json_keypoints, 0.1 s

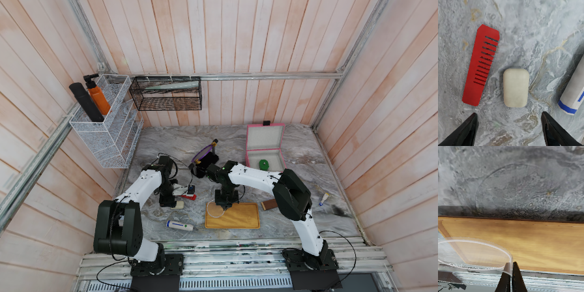R 208 28 47, -26 8 -96, -4 -100 -8, 3. L 251 263 71, 3 -9 -100, -100 -4 -2, 69. Camera -115 59 895, 63 -1 -78, -3 -100 -1
{"right": {"points": [239.6, 18.3, 162.7, 208.9, 39.7, 48.1, 208.1, 16.7, 46.3]}, "left": {"points": [248.1, 274.4, 189.9, 206.7, 261.1, 69.5, 295.8, 264.9, 71.5]}}

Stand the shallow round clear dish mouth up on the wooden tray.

{"right": {"points": [231.6, 9.7, 152.9, 190.8, 21.0, 40.2, 190.2, 1.0, 40.2]}, "left": {"points": [246.3, 274.4, 190.0, 203.5, 261.7, 70.2, 291.6, 265.1, 70.9]}}
